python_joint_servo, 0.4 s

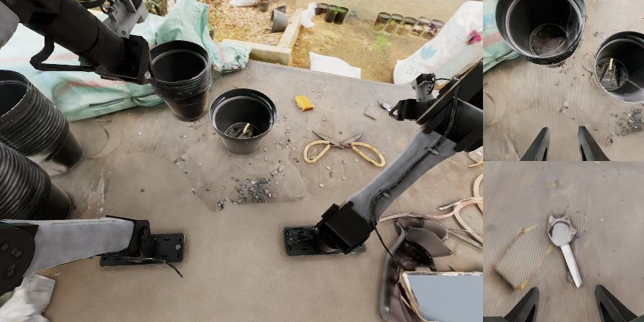R joints -51 138 110 -33 -27 -39, 419 -625 34, 63 -5 -78, -9 -100 -2, 61. L joints -12 73 94 -77 3 3, 282 169 301, 54 -14 -83, -26 -97 0, 30. Camera -85 -7 555, 52 -4 -85, -5 -100 1
right.servo_j([-0.894, 2.412, 1.922, -0.570, -0.470, -0.682])
right.gripper.move(0.061)
left.servo_j([-0.201, 1.273, 1.639, -1.338, 0.049, 0.053])
left.gripper.move(0.030)

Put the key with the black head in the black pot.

right.servo_j([-0.904, 2.436, 1.932, -0.509, -0.551, -0.695])
right.gripper.move(0.062)
